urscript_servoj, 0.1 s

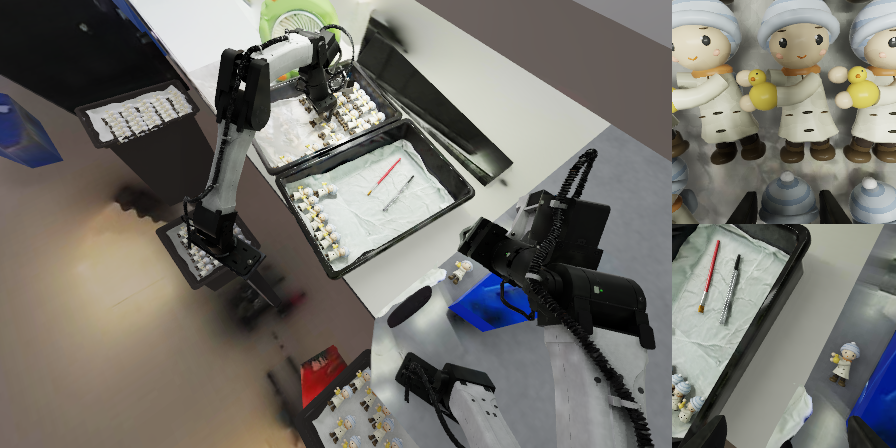R joints 19 57 62 -59 -7 20, 237 -207 226, 51 30 -81, 10 -95 -29, 70. L joints 4 138 121 -65 6 30, 504 327 52, 16 -9 -98, -45 -89 1, 36. Camera -84 -90 721, 38 24 -90, 54 -84 0
servoj([0.3380, 1.0015, 1.0776, -1.0266, -0.1141, 0.3527]) # right
rq_move(65) # right
servoj([0.0668, 2.4004, 2.1203, -1.1374, 0.1046, 0.5306]) # left
rq_move(159) # left

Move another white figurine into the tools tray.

servoj([0.0650, 2.3625, 2.2393, -1.2850, 0.1004, 0.5450]) # left
rq_move(141) # left
